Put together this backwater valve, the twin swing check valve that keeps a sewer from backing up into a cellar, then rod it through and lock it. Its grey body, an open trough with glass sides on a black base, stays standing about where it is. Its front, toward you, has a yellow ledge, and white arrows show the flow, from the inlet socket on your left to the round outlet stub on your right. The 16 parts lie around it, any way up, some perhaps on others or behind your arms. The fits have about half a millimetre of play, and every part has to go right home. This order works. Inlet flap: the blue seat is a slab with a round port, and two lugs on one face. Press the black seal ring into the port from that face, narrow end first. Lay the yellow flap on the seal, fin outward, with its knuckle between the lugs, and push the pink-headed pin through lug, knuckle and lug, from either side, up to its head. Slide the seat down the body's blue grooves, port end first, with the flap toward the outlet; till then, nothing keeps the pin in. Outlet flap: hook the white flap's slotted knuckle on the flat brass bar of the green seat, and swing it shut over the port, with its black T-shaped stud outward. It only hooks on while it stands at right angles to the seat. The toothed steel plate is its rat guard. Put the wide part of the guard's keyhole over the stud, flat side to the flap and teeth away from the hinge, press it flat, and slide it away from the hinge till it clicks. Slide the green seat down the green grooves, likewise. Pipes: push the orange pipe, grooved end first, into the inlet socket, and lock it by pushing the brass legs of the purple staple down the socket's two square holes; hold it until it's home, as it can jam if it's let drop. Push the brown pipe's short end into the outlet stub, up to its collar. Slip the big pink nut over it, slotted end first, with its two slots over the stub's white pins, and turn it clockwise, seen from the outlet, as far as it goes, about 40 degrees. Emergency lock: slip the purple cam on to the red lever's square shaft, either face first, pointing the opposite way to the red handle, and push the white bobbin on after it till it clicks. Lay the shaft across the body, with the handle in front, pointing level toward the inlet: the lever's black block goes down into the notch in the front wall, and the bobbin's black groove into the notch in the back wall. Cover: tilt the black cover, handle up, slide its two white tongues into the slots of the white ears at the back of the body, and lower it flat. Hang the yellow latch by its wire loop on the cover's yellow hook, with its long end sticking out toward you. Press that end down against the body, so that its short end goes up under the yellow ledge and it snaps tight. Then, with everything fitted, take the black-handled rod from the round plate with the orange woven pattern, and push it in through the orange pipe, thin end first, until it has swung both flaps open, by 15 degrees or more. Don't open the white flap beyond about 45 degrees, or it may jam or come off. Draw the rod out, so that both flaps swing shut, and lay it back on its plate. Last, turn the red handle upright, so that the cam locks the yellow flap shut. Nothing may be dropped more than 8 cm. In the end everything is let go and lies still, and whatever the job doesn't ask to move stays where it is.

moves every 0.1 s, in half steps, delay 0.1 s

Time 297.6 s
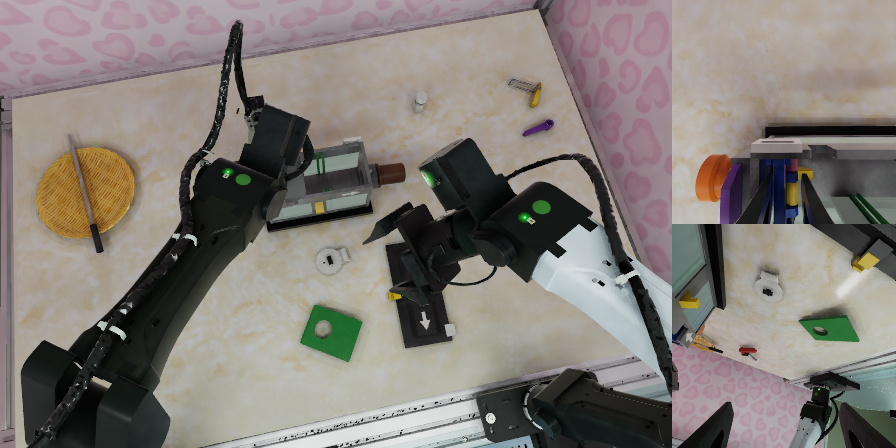C574 R518654278440579489550527418075 L478666322491585552599501515020

L496430455
L496438469
L497456483
L500468488
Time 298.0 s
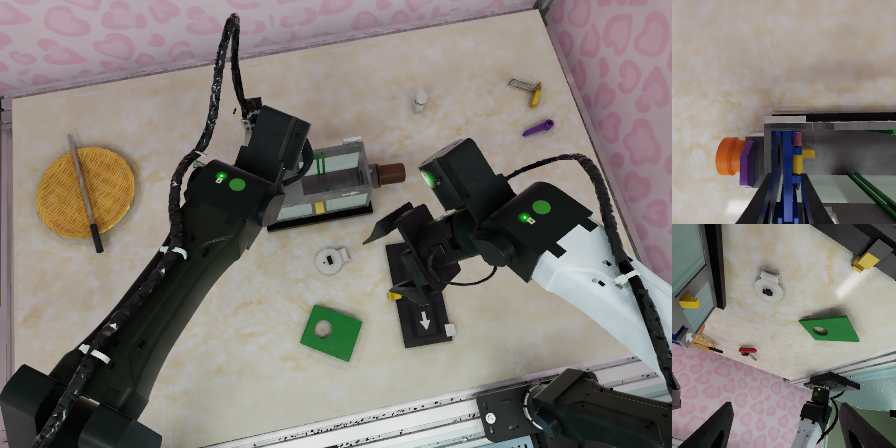C574 R518654278440579489550527418075 L477661318490586550599503514020

L500470490
L501468492
L503468494
L503472496
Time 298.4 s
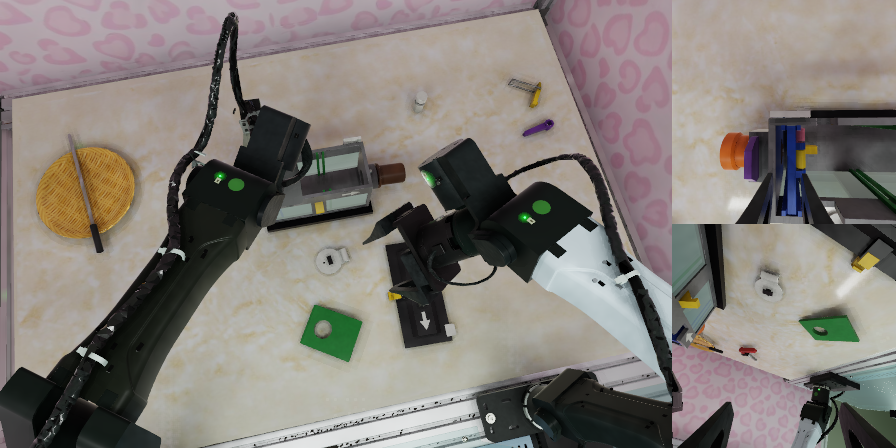C574 R518654278440579489550527418075 L476661317489587549599504515020

L502482498
L500496500
L500506500
L500508500
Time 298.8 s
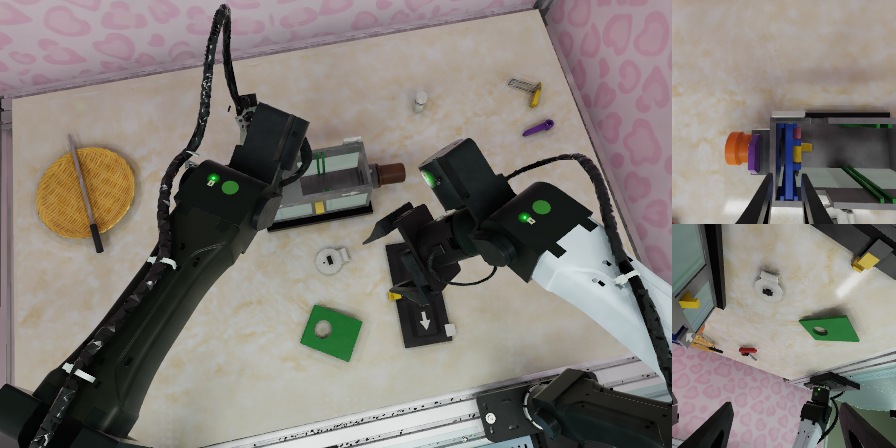C574 R518654278440579489550527418075 L477656317490585551599502516020

L500508502
L500508502
L500506500
L500506500
L500506500
L500506500
L500506500
R527488509511500496500 L506506491495512505540
R552476518521502494500 L512506480492522509540
R563470522526502491500 L515508474490528508540
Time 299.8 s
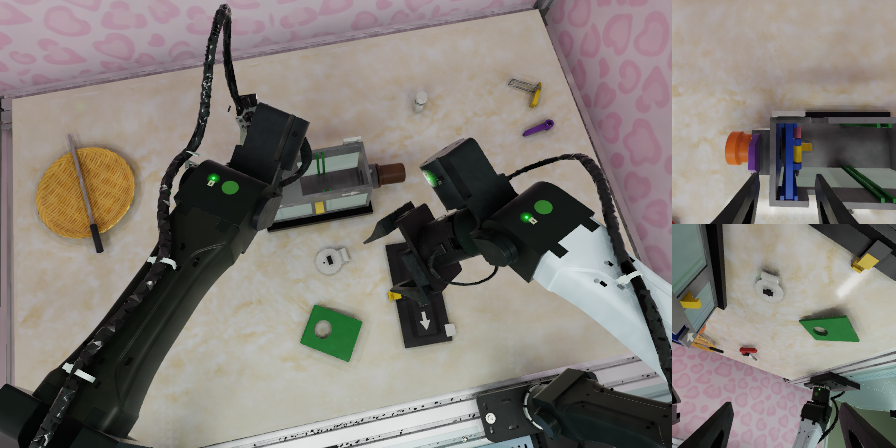C574 R519653278440579491549528418075 L477656317490585551599502515049

R573470524529500487500 L518506467490532510529
R579476523527498485500 L519506463488536510519
R582474528528498483500 L518504457486538510505
R576470528538498481500 L521500451486544510500
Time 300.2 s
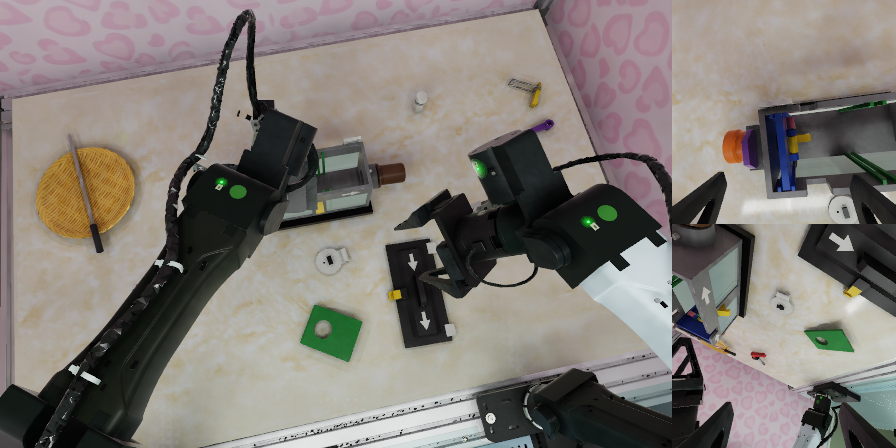C574 R530647282441581503547537420075 L479658314492587549600508502087

R566466527546496480500 L524498446486548512500
R545474521538496483500 L527498440483552513500
R530490516523496486500 L530502438483554513500
R516506513510496488500 L526506436481556515500
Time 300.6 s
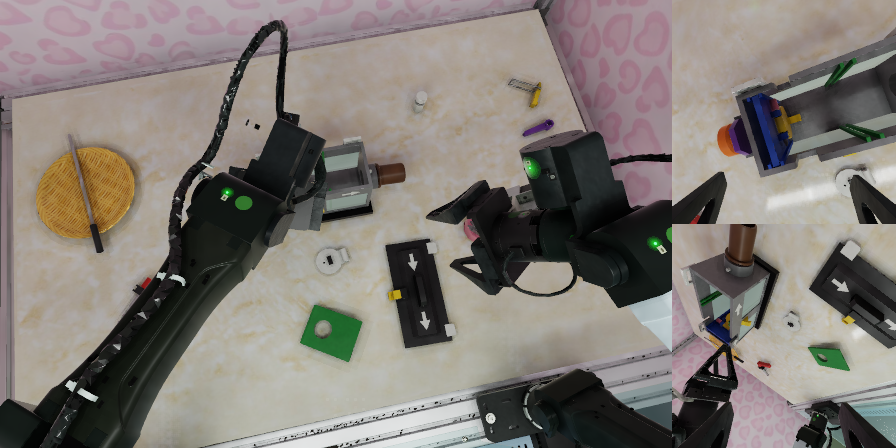C574 R538642284445582518549549427075 L483657308496589546597514481087

R512512510504498489500 L525508433481556515500
R510510510504498491500 L523508433481556515500
R508510510503500493500 L523510433481556513500
R506508509503500494500 L521512433481554513500
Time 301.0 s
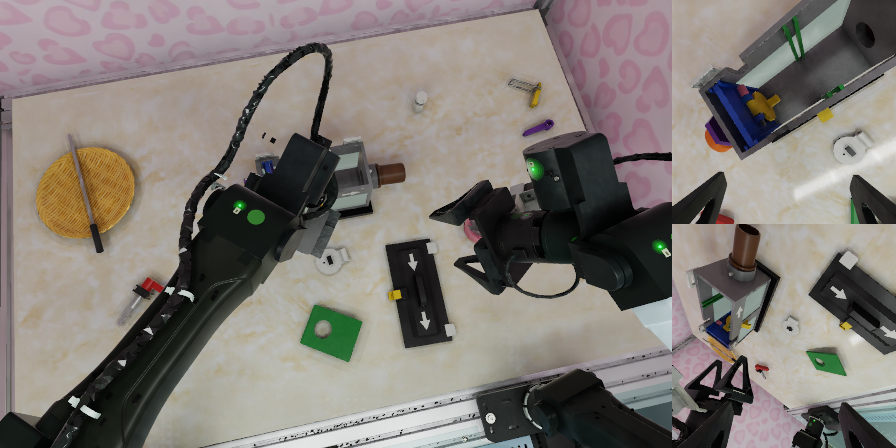C574 R539642285447583519551549429075 L487658301499592540588520456087

R505506507 L519512432481554513500
R501504506 L518514434481554515500
R499502504 L516516434481556515500
L514518434482556511500
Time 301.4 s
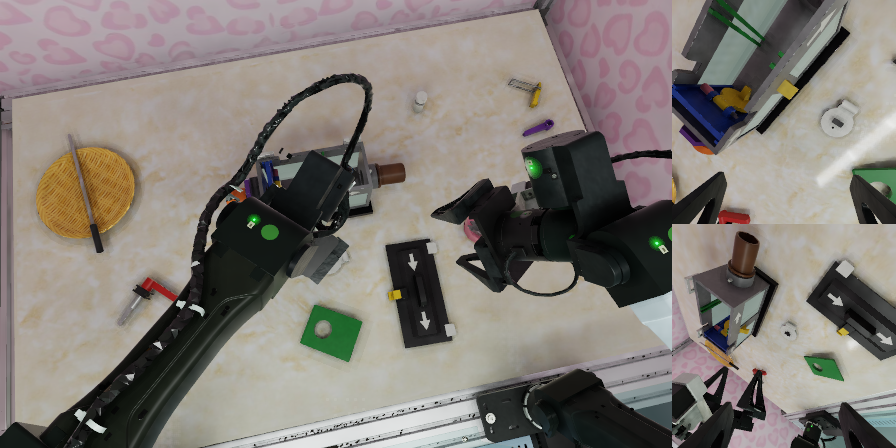C574 R540643285449584519552548429075 L491660294501594534572523435087

L513522431482556509500
L512522433482556507500
L514520435483558505500
L514524435483558503500
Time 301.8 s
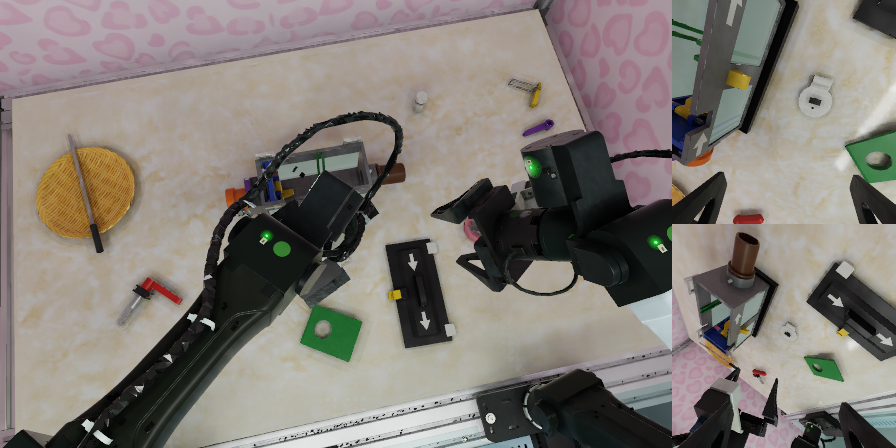C574 R540643286449584520552548429075 L493663286503596527552522417087

L512526435483558503500
L514528437483558503500
L515526440484558501500
L515530440484558501500
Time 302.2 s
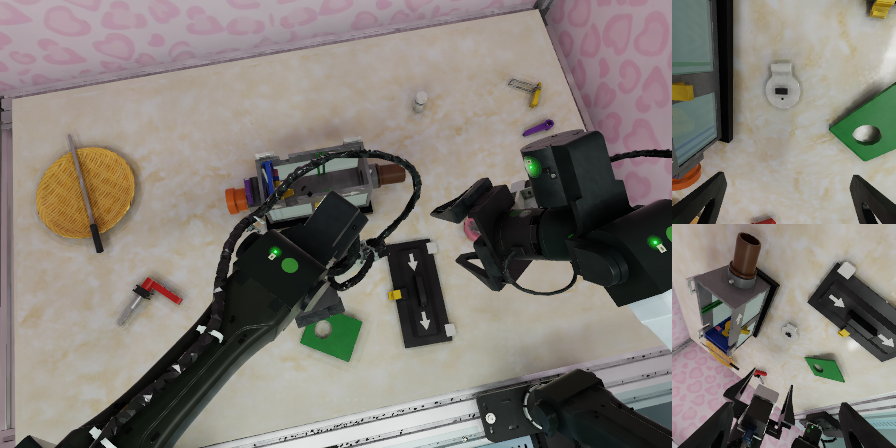C574 R540643286449583520552549430075 L494667279504598520531518407087

L514532437484556501500
L514534435486558501500
L514532435486556499500
L511522451488542498500
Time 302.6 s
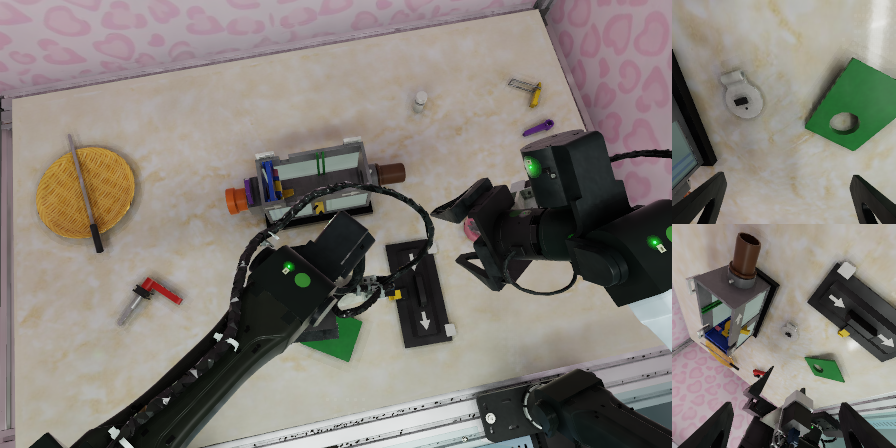C574 R540643286449583520552549429075 L495672271505599513505512401087

L510518455489538496500
L510518457489536496500
L507522452486534497500
L506516458488528498500
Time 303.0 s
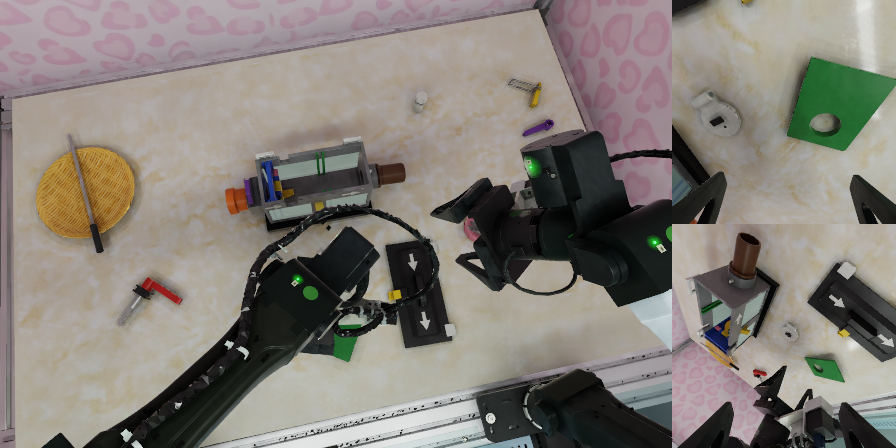C574 R540643286449583520552549429075 L497676266505600508484509402087

L505514462488524498500
L505514464488522498500
L503516462488522498500
L501518460486520499500
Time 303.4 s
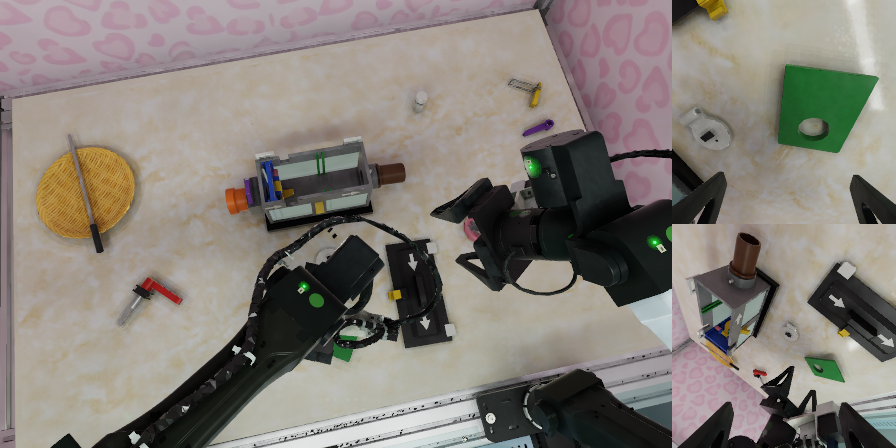C574 R540643286449583520552549429075 L497677264505600507475508404087

L499520459486520499500
L501518462486520499500
L499518463486514499500
L498514469488510498500
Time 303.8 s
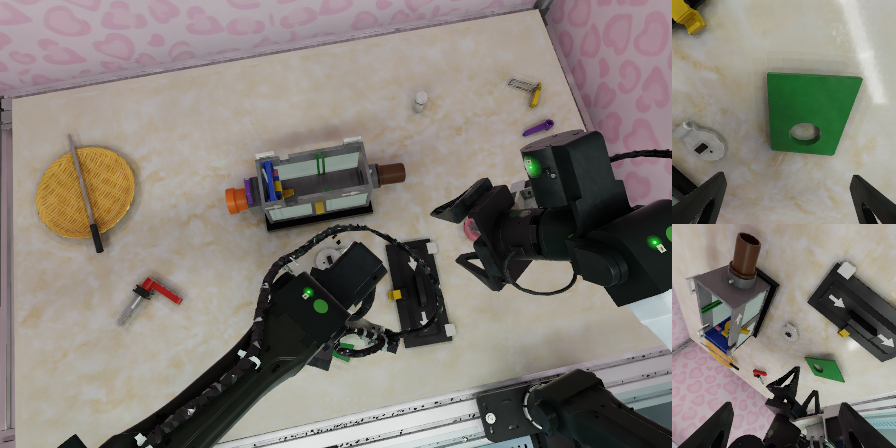C574 R540643286449583520552549429075 L498678261505600505466506406087

L497514471488506498500
L497512473488506498500
L497510473488504498500
L497510473488504498500
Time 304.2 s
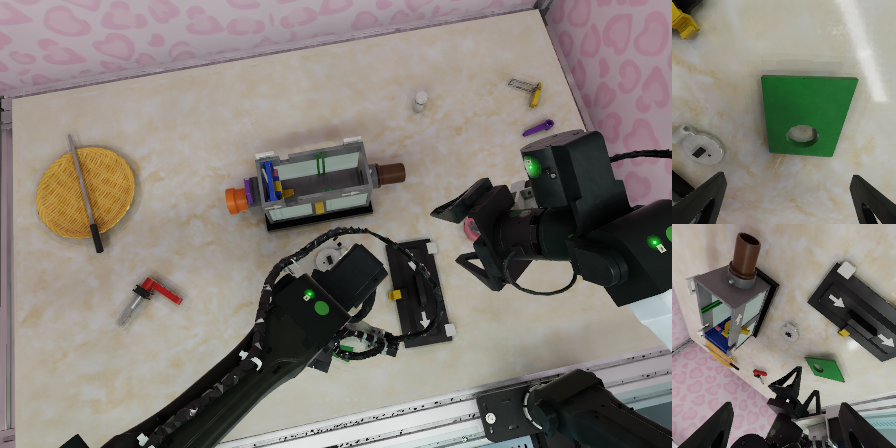C574 R540643286449583520552549429075 L498679261505600504464506407087

L498508477490504498500
L499502486492502499500
L499500492
L499498496
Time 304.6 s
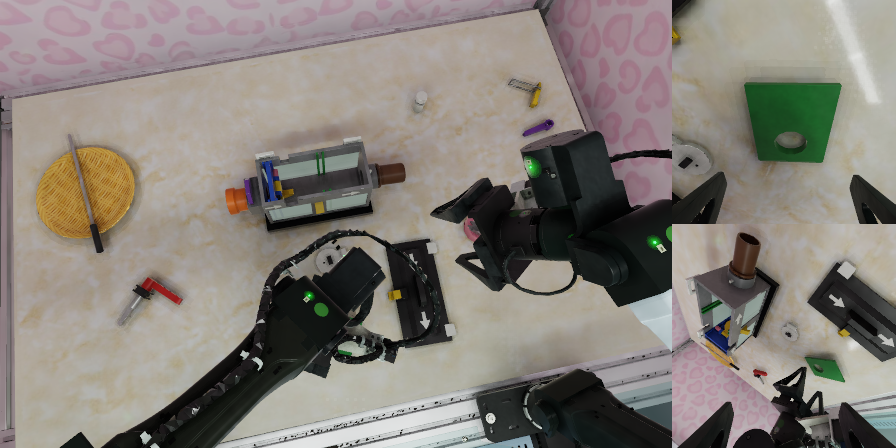C574 R540643286449583520552549429075 L498680258506600500463502407087

hold
hold
hold
hold
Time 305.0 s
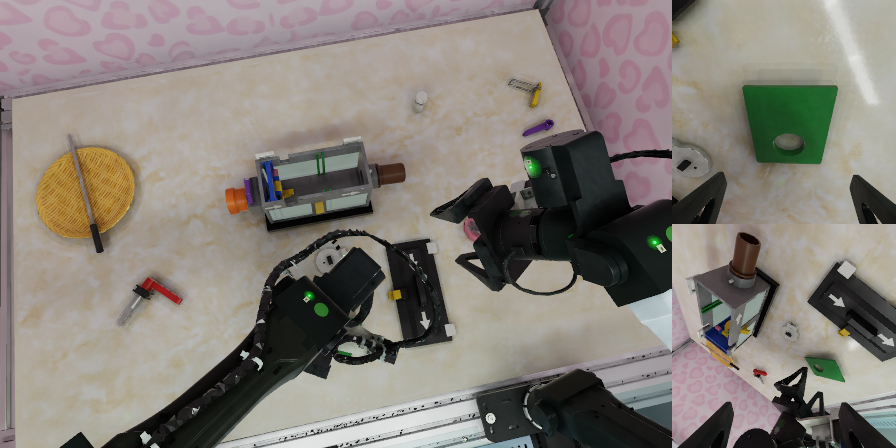C574 R540643286449583520551549429075 L498680258506600499463502407087

hold
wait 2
L500512502
L502526502
L500538502
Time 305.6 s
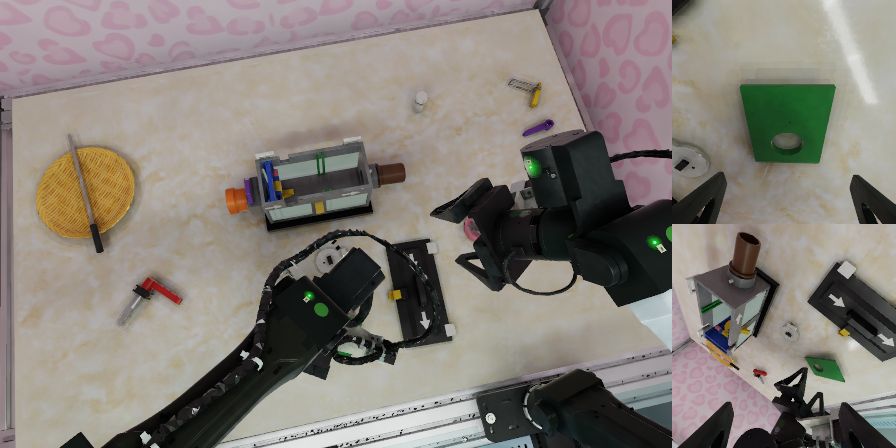C574 R540643286449583520551549429075 L498680257506600499463501407087

L498548502
L497542504
L501542504
L502542502
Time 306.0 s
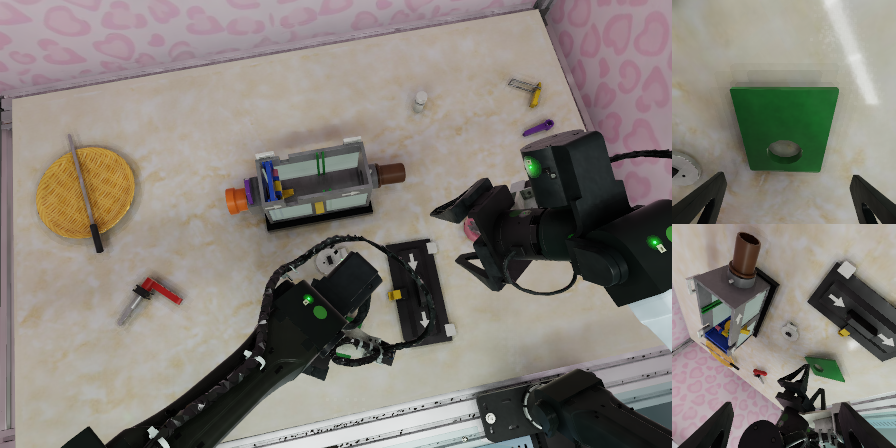C574 R540643286449583520551549429075 L498684257507600499463502407087

L500542500
L498542500
L498540500
L498540500
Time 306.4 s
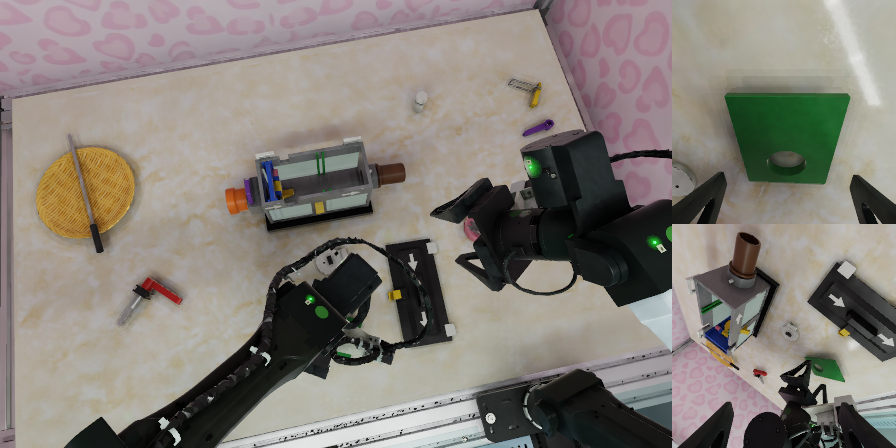C574 R540643286449583520551549429075 L498686257507600499463502407087

L496542499
L496536499
L496530499
L498524500
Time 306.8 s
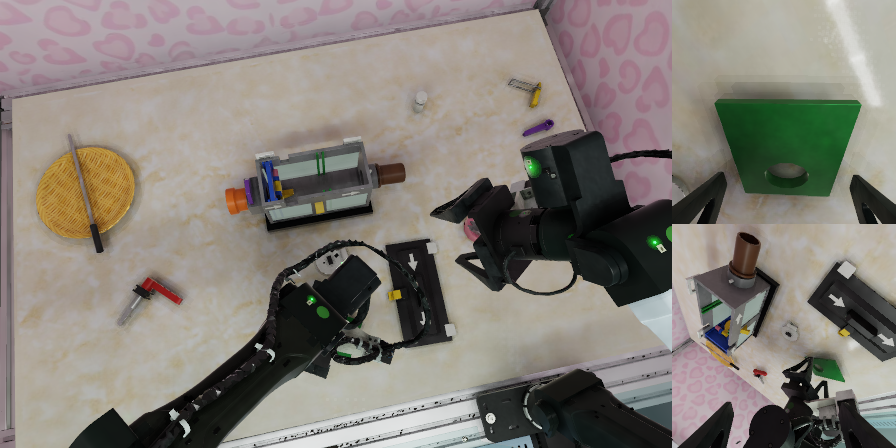C574 R540643286449583520551549429075 L498689258507600500463502407087

L496522497
L496520497
L496512497
hold
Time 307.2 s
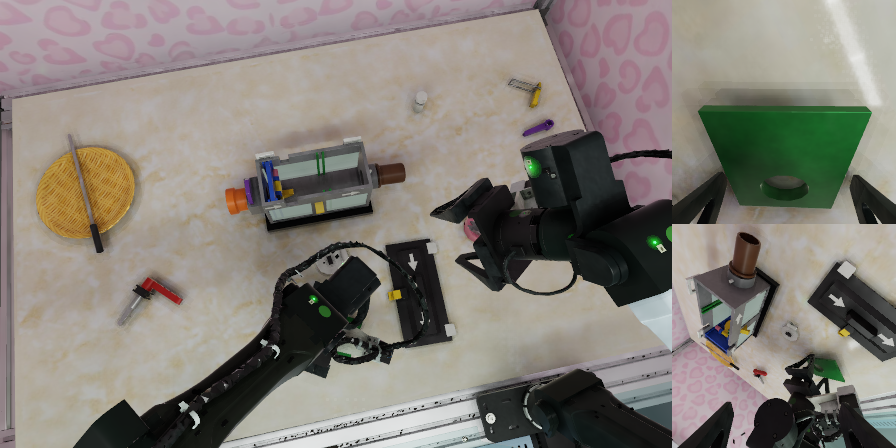C574 R540643286449583520551549429075 L498692257506600499462501407087

hold
hold
hold
L498500500500502502471
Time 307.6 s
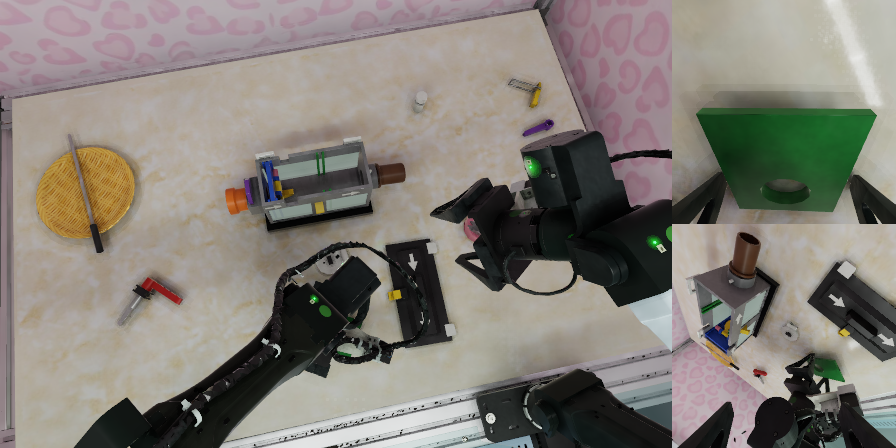C574 R540643286449583520551549429075 L498692257506600499462501407087

L498500500500502502471
L498500500500500502485
L498498500500500500490
L500500502500500500490
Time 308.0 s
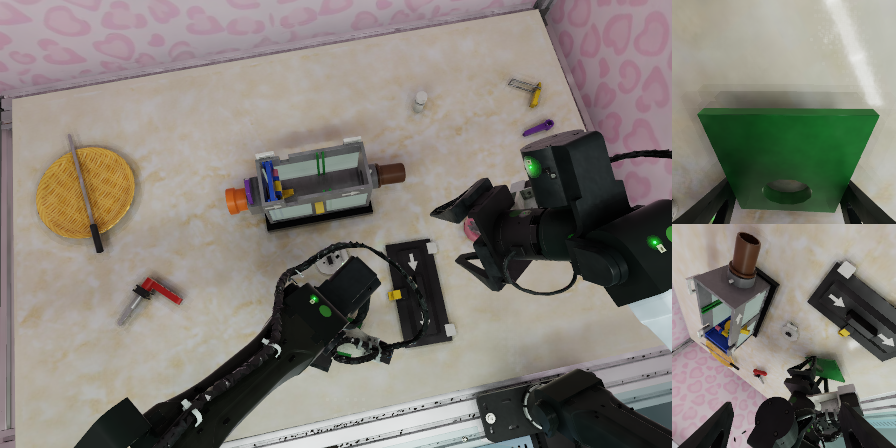C574 R540643286449583520551549429075 L498692257506600499462501408070

L500500500500500500490
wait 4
R500500500500500500512 L500482500
R500500500500500500512 L500466500
R500498500500500500507 L501446508505494495490
L501428516508488487490
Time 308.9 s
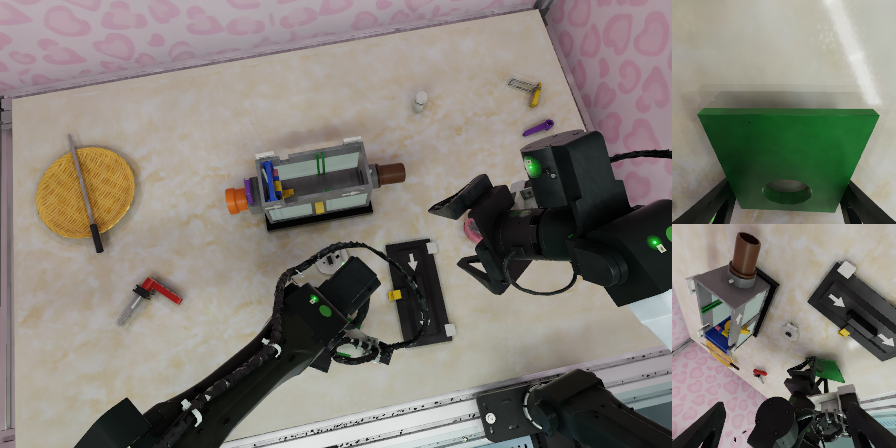C574 R540643286449583520551549429086 L498692257506600498462500408070

L507420530517480475490
L508420542523472466490
L509436540521468461490
L511454537520466459490
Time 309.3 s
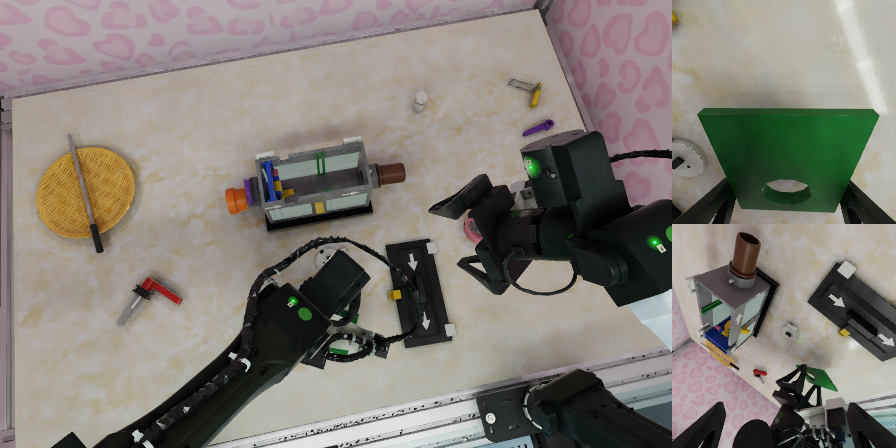C574 R540643286449583520551549429086 L496683260513599505469509405070

L517458540520466457490
L520454544523466453490
L525446551525466452490
L527442554528466450490
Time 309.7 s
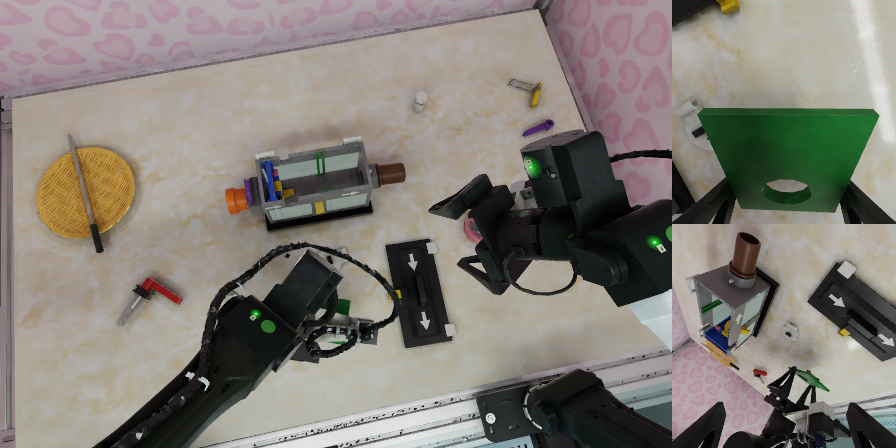C574 R540643286449583520551549429086 L495681263525596515486519403070

R476508496490494508500 L528440556528466448490
R452518493482490519500 L526440556528466448490
R434528492475486526500 L526436558530466449490
R424534494472484531500 L527430562532466447490
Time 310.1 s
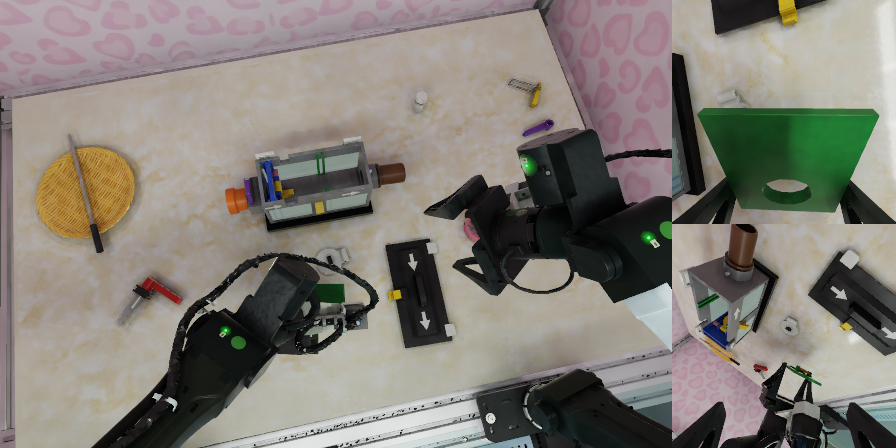C574 R537644285445582515551547428086 L494678268536589528505529404070

R418534491469484533500 L527426562532466447490
R418532491469484535500 L527424564533466445490
R416530491471484537500 L525420564535466445490
R421528489471486535500 L523418563535466445490
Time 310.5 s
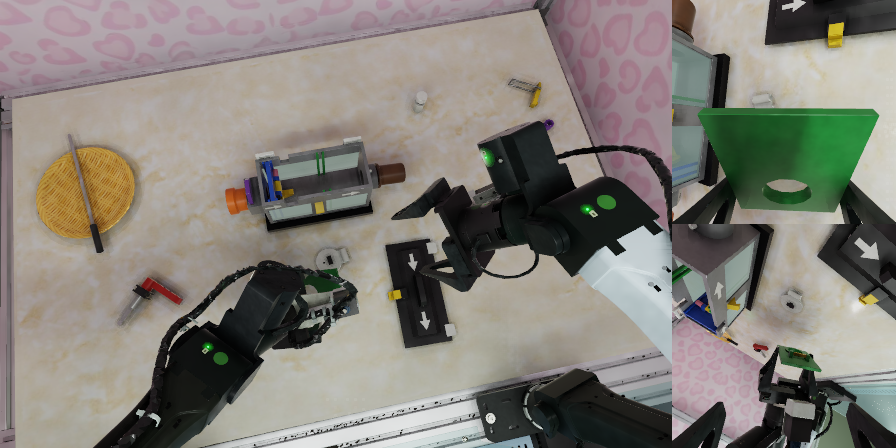C574 R526649284433574499550543425086 L495676273544579543525535410069

R439520491478488529500 L522422557531474455490
R447514492481490527500 L519426550527482464490
R452512493483490523500 L517432542523488474490
R455518492482490521500 L514440533520490479490
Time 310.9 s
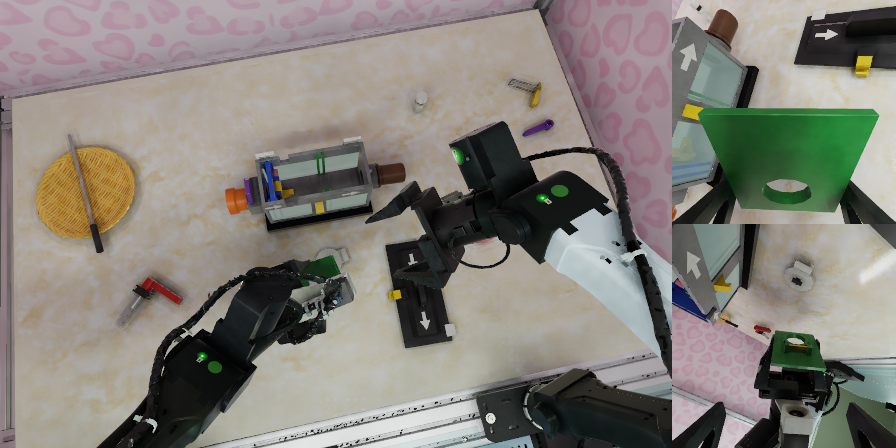C574 R518652284424564488548541422086 L496673277549570552539536415069

R459520488482490519500 L511446528517492483490
R465516489485492515500 L509448526517494483490
R470514488487492514500 L510454522517496487490
R472514489487494514500 L507466518512496490490
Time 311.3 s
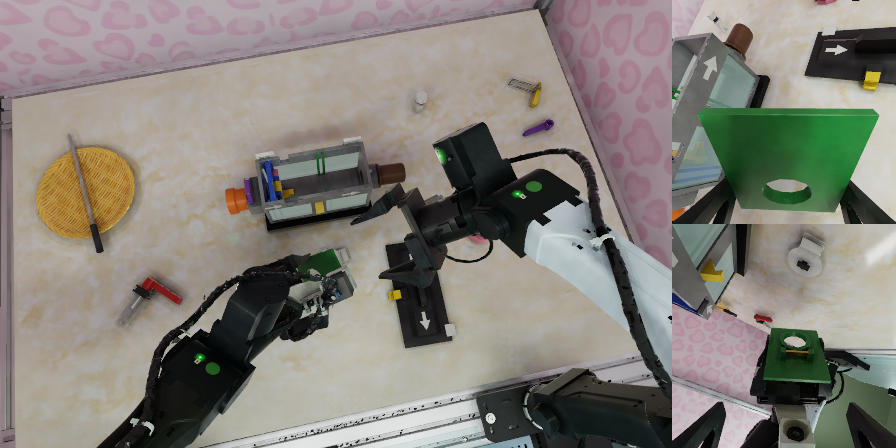C574 R513653283420557482547540421086 L497669279551565556543538418069

R474516489488494512500 L504482509507498495490
R476518489488494512500 L503494505
R479516490488494510500
R485514491491494506500
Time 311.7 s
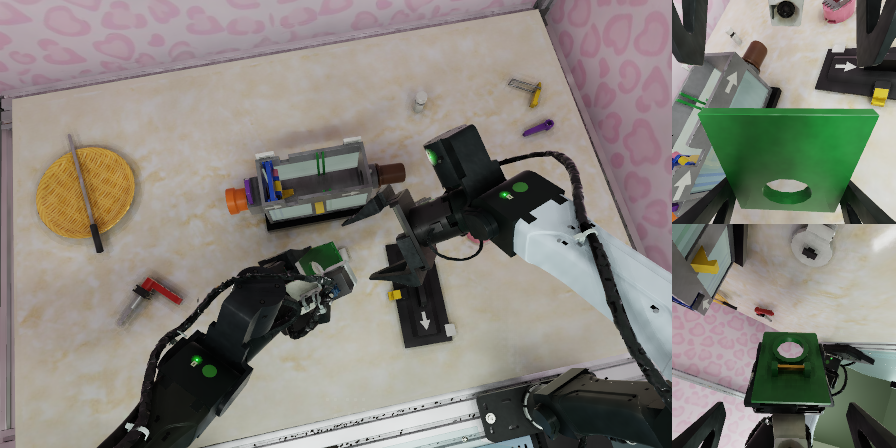C574 R510654283418553479546540421086 L498666281552561559545539420069

R490512490493496505500
R492510490493496503500
R492510490493496503500
R494510489493496503500
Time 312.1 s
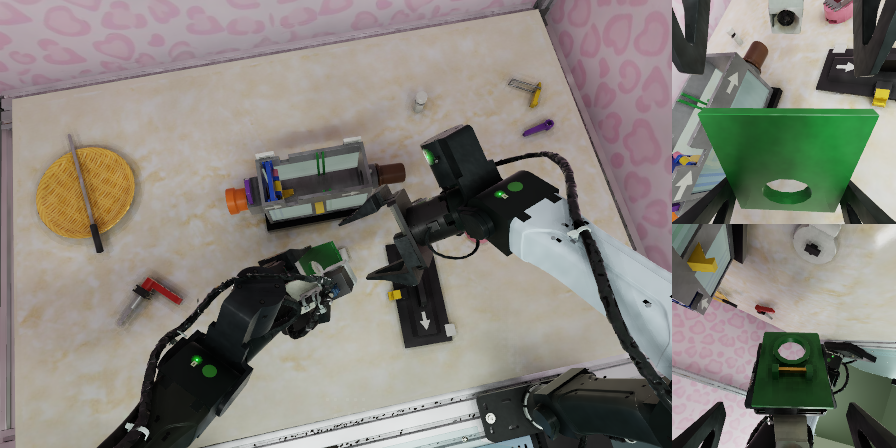C574 R509654283417551478546540421086 L498666281552561560545540420069

R496510491496496501500
R499508494
R499504496
hold
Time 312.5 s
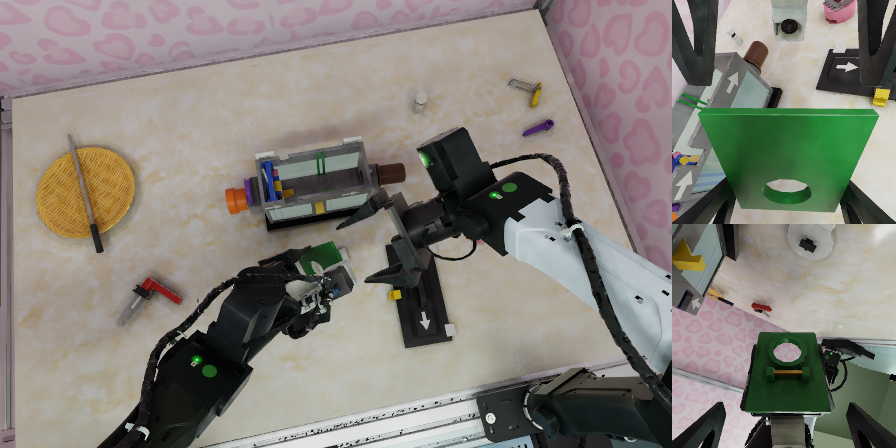C574 R508655282417550475547538420086 L498666281552561560545540420069

hold
hold
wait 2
R488508498
R477514494
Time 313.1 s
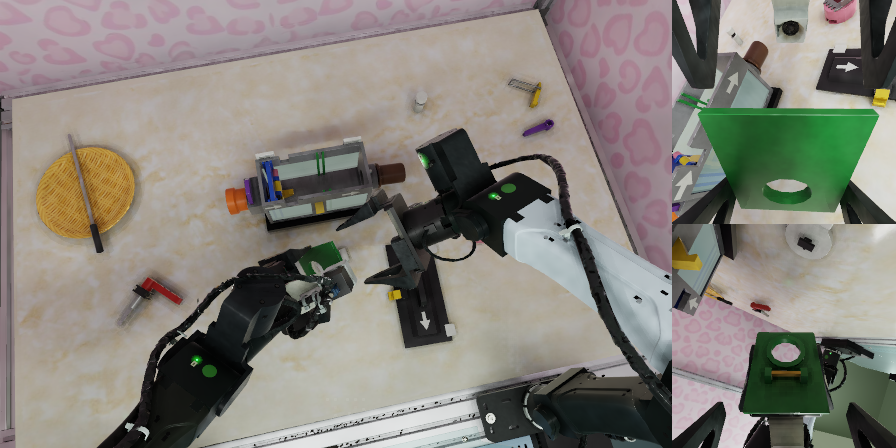C574 R508655282417550475547538420086 L498666281552561560545540420069

R478514496
R480514500498502500500
R480512507
R481514505
